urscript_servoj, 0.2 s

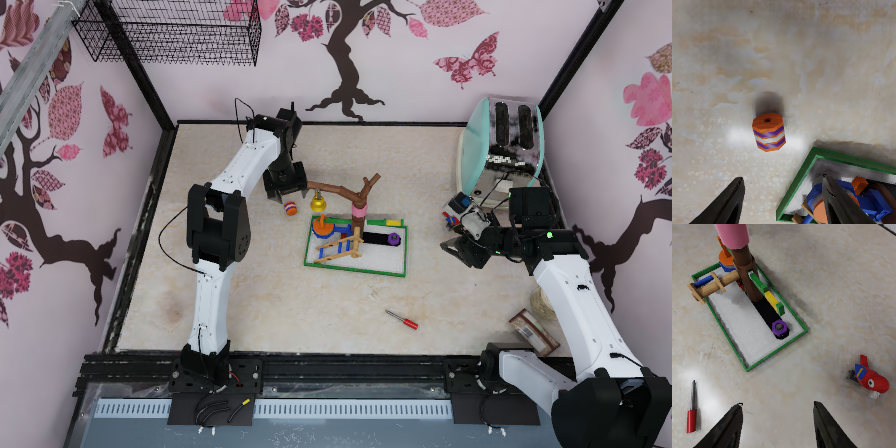R joints 1 62 50 -48 -31 -40, 258 -213 180, 43 52 -74, 76 -65 -1, 51. L joints -16 133 121 -77 6 -29, 431 156 82, 0 -10 -100, 23 -97 9, 56. Camera -120 42 918, 49 0 -87, 0 -100 0
servoj([0.0241, 1.0908, 0.8788, -0.8383, -0.5417, -0.7037]) # right
rq_move(115) # right
servoj([-0.2779, 2.3257, 2.1068, -1.3397, 0.1037, -0.5130]) # left
rq_move(101) # left

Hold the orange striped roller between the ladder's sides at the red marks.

rq_move(114) # right
servoj([-0.2903, 2.3504, 2.1371, -1.3699, 0.0220, -0.6060]) # left
